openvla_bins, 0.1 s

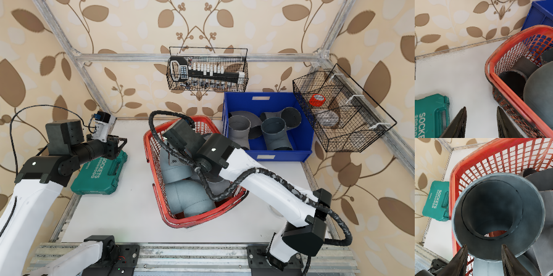R -99 53 584, -42 4 91, 91 2 42, 40. L -319 8 618, 25 -25 93, 95 23 -20, 36. Camera 799, -1 -63 -78

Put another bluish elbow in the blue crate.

127 130 129 127 129 128 108 128 128 128 128 128 128 96
